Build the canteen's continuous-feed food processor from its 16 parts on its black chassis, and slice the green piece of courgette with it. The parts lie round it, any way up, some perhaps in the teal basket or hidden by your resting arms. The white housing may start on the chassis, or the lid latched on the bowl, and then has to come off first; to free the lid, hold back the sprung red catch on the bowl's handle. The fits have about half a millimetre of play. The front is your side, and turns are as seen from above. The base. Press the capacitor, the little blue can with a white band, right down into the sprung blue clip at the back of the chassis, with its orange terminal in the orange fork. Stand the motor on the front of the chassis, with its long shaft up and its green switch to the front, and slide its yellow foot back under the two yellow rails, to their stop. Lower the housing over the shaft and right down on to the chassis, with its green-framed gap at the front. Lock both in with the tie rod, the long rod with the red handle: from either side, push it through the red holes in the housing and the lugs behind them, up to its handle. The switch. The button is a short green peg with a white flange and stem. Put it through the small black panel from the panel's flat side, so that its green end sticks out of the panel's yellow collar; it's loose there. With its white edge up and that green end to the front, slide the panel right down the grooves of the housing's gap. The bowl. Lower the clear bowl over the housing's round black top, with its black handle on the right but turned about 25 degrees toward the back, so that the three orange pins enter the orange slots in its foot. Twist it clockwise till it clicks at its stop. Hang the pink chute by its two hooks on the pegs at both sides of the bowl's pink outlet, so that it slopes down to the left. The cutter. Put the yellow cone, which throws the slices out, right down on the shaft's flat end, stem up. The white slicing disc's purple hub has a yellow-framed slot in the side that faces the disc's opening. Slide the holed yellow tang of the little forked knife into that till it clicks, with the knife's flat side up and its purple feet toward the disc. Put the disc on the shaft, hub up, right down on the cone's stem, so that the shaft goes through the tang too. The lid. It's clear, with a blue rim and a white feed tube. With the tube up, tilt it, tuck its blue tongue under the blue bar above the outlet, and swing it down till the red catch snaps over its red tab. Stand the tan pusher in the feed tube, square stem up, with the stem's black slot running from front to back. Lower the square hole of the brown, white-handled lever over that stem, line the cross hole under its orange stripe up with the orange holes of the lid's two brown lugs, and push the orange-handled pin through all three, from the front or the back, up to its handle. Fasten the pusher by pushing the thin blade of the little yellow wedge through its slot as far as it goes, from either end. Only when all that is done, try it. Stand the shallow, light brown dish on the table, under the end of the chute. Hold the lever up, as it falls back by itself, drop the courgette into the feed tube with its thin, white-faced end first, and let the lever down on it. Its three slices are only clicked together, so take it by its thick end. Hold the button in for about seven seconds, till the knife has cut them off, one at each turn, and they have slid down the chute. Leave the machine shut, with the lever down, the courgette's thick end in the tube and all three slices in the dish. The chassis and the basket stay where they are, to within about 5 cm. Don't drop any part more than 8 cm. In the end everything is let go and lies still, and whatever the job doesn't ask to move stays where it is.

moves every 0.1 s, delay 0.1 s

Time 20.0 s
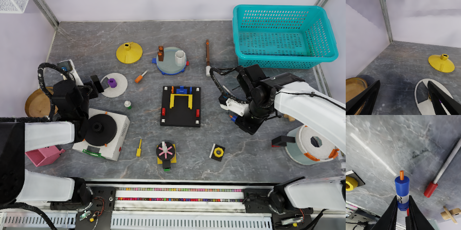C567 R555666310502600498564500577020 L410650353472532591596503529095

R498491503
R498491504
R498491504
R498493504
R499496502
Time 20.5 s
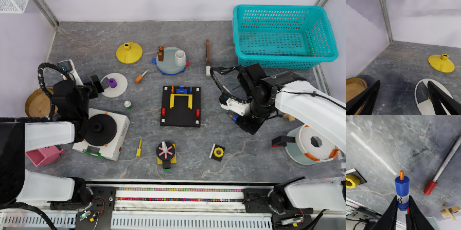C567 R555664310502600498564500577020 L410650353472532591596503529095

hold
hold
hold
R490490506500494500490 L510498497499506501500
R481479512500489501490 L520496494498512501500
R476474516499485501490 L526493492498516501500
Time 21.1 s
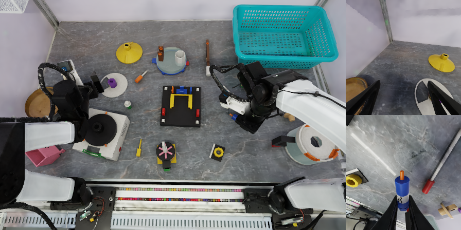C567 R554661311501600500562499578020 L410650353473533591596503528095

R473483517497486500490 L530489492499518502500
R471494514494487499490 L533490492499519502500
R468499515494488499490 L535494490498520503500
R476502510495491499490 L528497491498516502500
R475502512495492500490 L528497490499516502500
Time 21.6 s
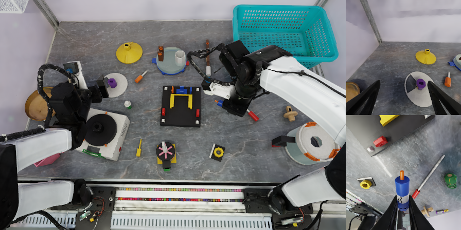C567 R541653321500600502548498588020 L420647350490534594599504509095

R473503514495492499490 L531497489499516502500
R466504520496490500490 L535496487499518503500
R473507514496492500490 L529494490500515502500
R474509512495492500490 L528495490500515502500
R473509514495492499490 L530498488499516502500
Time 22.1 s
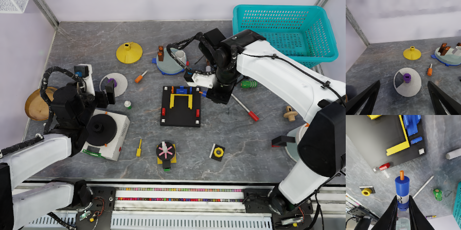C567 R530651330500600502539498592020 L430646346506535593600506492095

R465510520496491500490 L535498485499519502500
R473511513496492500490 L528497488500515502500
R474513511495491500490 L529498487500515502500
R474514513494490499490 L532499486500517502500
R466516520495489500490 L537498483501519502500
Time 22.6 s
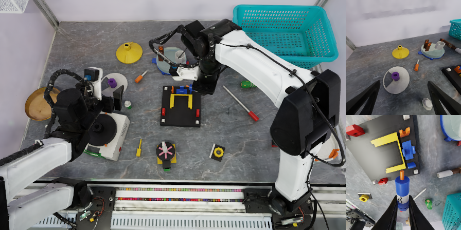C567 R519652338500600502530498595020 L440646342521537591597507475095

R475517511495491499490 L528497487501515502500
R480523506494488499490 L531498485501517502500
R482526505493485498490 L536499483502519502500
R482525508495486499490 L535499483502518501500
R488523502495489499490 L538500481502520501500
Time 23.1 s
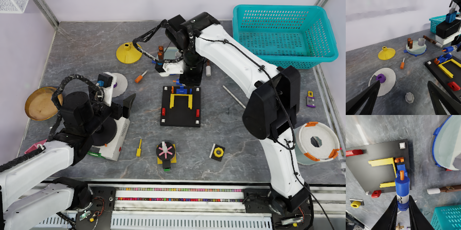C567 R508655347499600502517498599020 L452647337538538584589508456095

R497517494494493499490 L539499480503522501500
R499510494495496500490 L535499483503519501500
R499509496496498500490 L537502481503521500500
R499509497496499500490 L538505481504523500500
R499509498497499500490 L532504484504519500500
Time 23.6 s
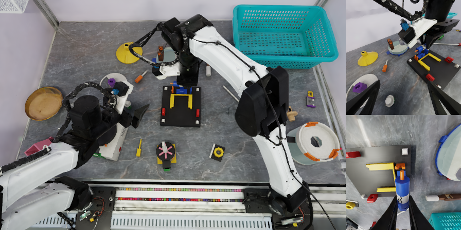C567 R506658347501600500510500600020 L465649330556539573577508437095

R499510498497499500490 L531502484505519499500
R500509498 L529498486507519498500
R500507499 L528499486506519498500
R501504499 L522498489506515498500
R501502500 L520496490506514498500
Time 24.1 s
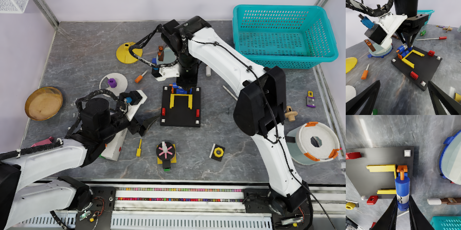C567 R506660347500600497509503600020 L474654324569540560562508422095

L518496491506513497500
L516498491506512498500
L515497492506511498500
L514496493506510498500
L513496493505510497500
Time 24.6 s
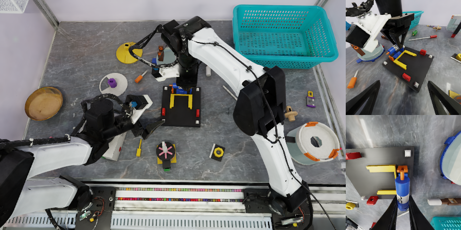C567 R506660346500600497509503600020 L479656322576538553554509416095

L513497493505510498500
L512496493505509498500
L510494495505508498500
L508493497504506498500
L506493498504505498500
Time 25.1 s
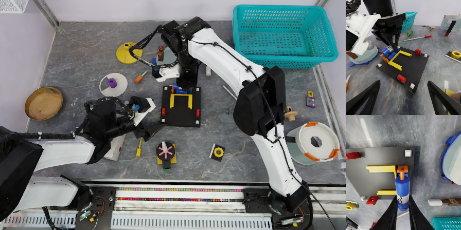C567 R506660346500600497509503600020 L481657320580537548548510413095

L506493498504504498500
L506493499504504498500
L505494499503503498500
L504495499503503498500
L503495499502502499500
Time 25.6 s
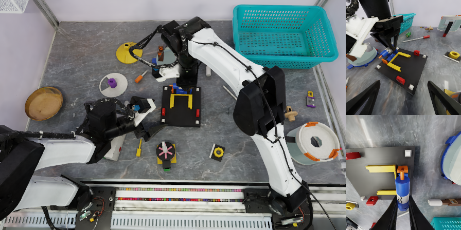C567 R506661346500600497509503600020 L482657320581536547546511412095

L502497500
L501498500
hold
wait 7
R500502501
R501504501500499500490
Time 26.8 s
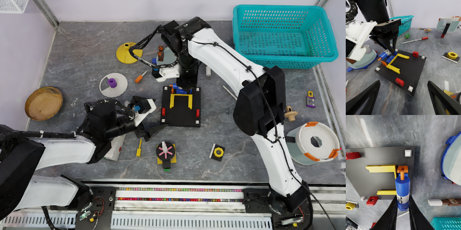C567 R506661346500600497509503600020 L483656320582534546545511411095

R501506502
R501506502500498500490
R500505502
R500506502
R500506501
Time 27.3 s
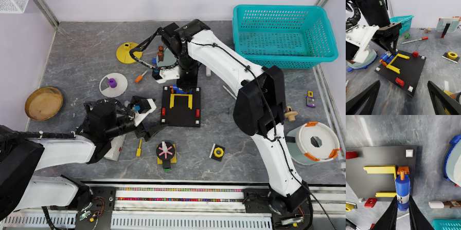C567 R506663346501600496507504600020 L483656319582534546545511411095

R500505502
R500504501
R499502501
R499502500
R500502500
R499502501
R500502500
R500502500
hold
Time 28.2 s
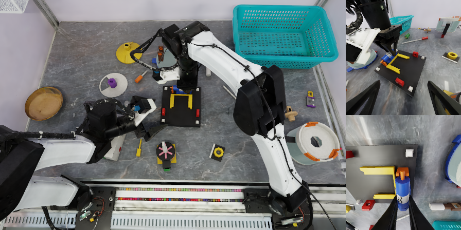C567 R506664346501600497507503600020 L483656319582534546545511411095

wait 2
R500505500
R501507500
R501510500
R500509501
R501507502
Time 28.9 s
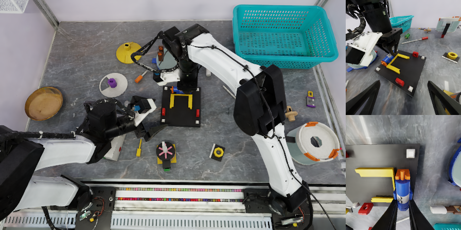C567 R506666346501600496506504600020 L483656319582534546545511411095

R501507501500500499490
R502507500
R502507500
R502507500
R502507500
R502507500
R502507500
R502507500
R502507500
R503508499
R503510499498500498490
R503510499
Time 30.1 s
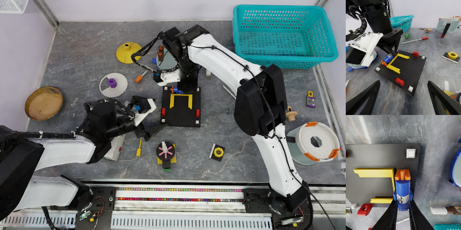C567 R506666346501600497506503600020 L483656320582534546545511411095

R503510499
R503510500
R503510500
R503509500
R502510500
R502509500
R502509500
R502510500
R502511501
R502511500
R502511498
R501511498
R501511497498500498490
R502511498498501498490
R502511499498501498490
R503511500498501498490
R504511500498501498490
R504511499
R504511498
R503511498498500498490
R502511497498500498490
R502511497498500498490
R502511497498500498490
R502511497498501498490
R502511497498501498490
R502511497498501498490
R502511497498500498490
R502511497498500498490
R502511497498501498490
R502511498498501498490
R502511499
R503511498
R502511498
R502511497498501498490
R501511497498500498490
R501511498498501498490
R502511499498501498490
R503511500498501498490
R504511500498501498490
R504511499498501498490
R504511498
R503511498498501498490
R502511497498501498490
R502511497498500498490
R502511497498501498490
R502511497498501498490
R502511497498501498490
R502511497498501498490
R502511497498501498490
R502511497498501498490
R502511497498501498490
R500507499499500499490
R498503500501499500490
R499504500
R499506499500500499490
R500508499
R500510499
R500509499
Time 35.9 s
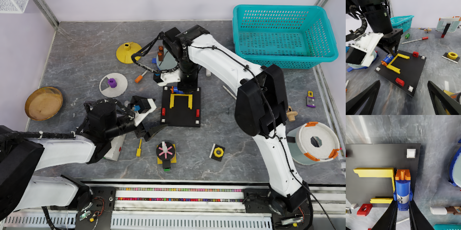C567 R506667346500600497506503600020 L483656320582534546545511411095

R500509499
R500509499
R500509499
R500509499
R500509499
R500509499
R500509499
R501510499
R502511499
R502511499
R502511499
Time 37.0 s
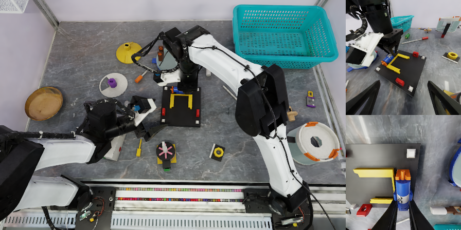C567 R506667346500600498506502600020 L483656320582534546545511411095

R502511499
R501511499
R502511499
R502511499
R502511499
R502511499
R501511499
R501511499
R501511498
R501511498
R501511497
R500511497498500498490
R500511498498500497490
R501511499498500497490
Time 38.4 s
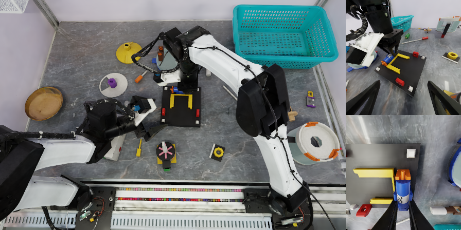C567 R506667346500600498506502600020 L483656320582534546545511411095

R502511501
R503511501
R503511500
R503511499
R502511498
R501511497
R501511498
R501511498
R501511498
R501511498
R501511498
R501511498
R501511498
R501511498
R502511498
R502511499
R502512498
R501512498
R500511497
R500512497
R501511498
R502511500
R503511501
R503511501
R503511500
R503511499
R502512499
R501511498
R501511498
R501511498
R501511498
R501511498
R501511498
R501511498
R501511498
R501511498
R500507499501500499490
R499502501503499499490
R499505500
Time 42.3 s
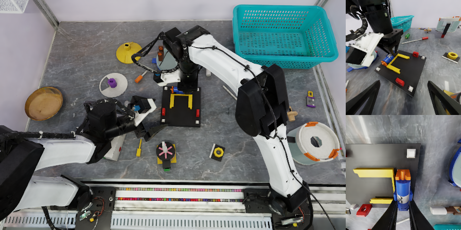C567 R506667346500600498505502600020 L483656320582534546545511411095

R500507500501500498490
R501509501
R502511501
R502511500
R502511500
R502511500
